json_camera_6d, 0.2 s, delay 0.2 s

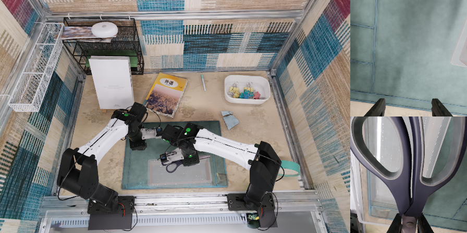R 58 183 890, 5 49 87, -21 -85 49, 17. L -155 123 960, 14 45 88, 21 86 -47, 53. Camera 997, -2 -47 -88
{"right": {"position": [0.058, 0.183, 0.890], "rotation": [-0.977, 0.204, -0.062, -0.207, -0.845, 0.492], "gripper": 0.017}, "left": {"position": [-0.155, 0.123, 0.960], "rotation": [0.969, -0.246, -0.023, 0.206, 0.856, -0.474], "gripper": 0.053}}

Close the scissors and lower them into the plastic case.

{"right": {"position": [0.035, 0.212, 0.871], "rotation": [-0.999, 0.044, -0.006, -0.042, -0.882, 0.469], "gripper": 0.000}, "left": {"position": [-0.155, 0.123, 0.960], "rotation": [0.969, -0.247, -0.023, 0.207, 0.856, -0.475], "gripper": 0.054}}
